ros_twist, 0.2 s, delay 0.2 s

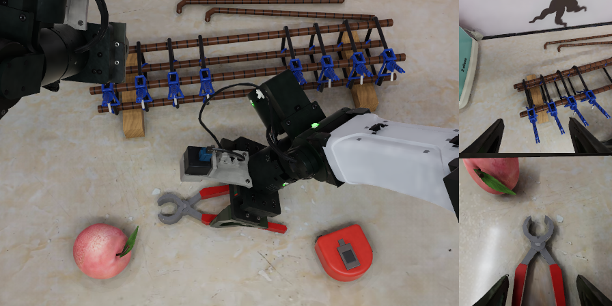R 291 19 29, -6 68 -73, 100 9 0, 76. L 430 171 202, 69 -11 -71, -16 -99 0, 74. Camera 4 -2 710, 47 0 -88, -1 -100 -1

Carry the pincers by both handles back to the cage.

right_twist: {linear: {x: 0.000, y: 0.002, z: -0.017}, angular: {x: 0.00, y: 0.00, z: 0.00}}
right_gripper: {position: 0.076}
left_twist: {linear: {x: 0.000, y: 0.000, z: 0.000}, angular: {x: 0.00, y: 0.00, z: 0.00}}
left_gripper: {position: 0.074}
